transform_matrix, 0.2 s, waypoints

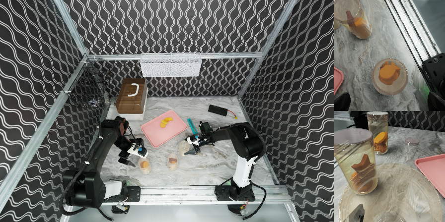R 241 -47 66, -25 93 -28, 96 26 2, 63. L 148 205 179, -23 -48 -85, -90 43 0, 92. Camera -120 53 893, 63 0 -78, -1 -100 -1
right matrix: -0.088 0.964 -0.249 0.241 0.264 0.264 0.928 -0.047 0.961 0.016 -0.277 0.066; gripper: 0.063
left matrix: -0.367 -0.902 -0.225 0.148 -0.765 0.431 -0.479 0.205 0.529 -0.003 -0.848 0.179; gripper: 0.092

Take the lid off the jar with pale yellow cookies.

right matrix: -0.065 0.962 -0.264 0.232 0.251 0.272 0.929 -0.051 0.966 -0.006 -0.259 0.065; gripper: 0.050
left matrix: -0.367 -0.902 -0.226 0.148 -0.765 0.431 -0.479 0.205 0.530 -0.003 -0.848 0.179; gripper: 0.093
